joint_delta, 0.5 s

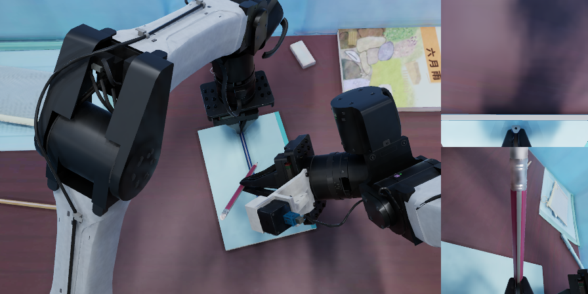R joints 25 80 27 7 -49 -84, 214 15 102, 8 88 -47, 73 26 63, 6. L joints -28 128 96 -64 5 -42, 347 34 19, -13 -2 -99, 25 -97 -1, 6. Camera -3 6 699, 42 8 -91, 3 -100 -7

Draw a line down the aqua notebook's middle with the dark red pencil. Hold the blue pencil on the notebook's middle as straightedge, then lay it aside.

R548625575594543553494 L502502497516500493494
